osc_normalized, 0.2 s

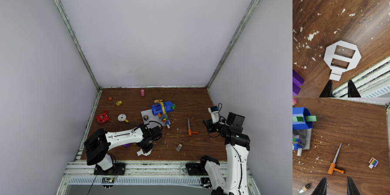R 228 -322 237, 73 13 -67, 17 -99 -1, 32. L 120 76 68, -2 3 -100, -73 -68 -1, 25. Camera -130 49 910, 64 2 -77, 0 -100 -2

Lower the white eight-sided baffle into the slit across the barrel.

[-0.007, 0.001, -0.013, 0.004, 0.008, -0.006, 0.34, 0.001, -0.010, -0.096, 0.000, 0.009, -0.001, -0.41]
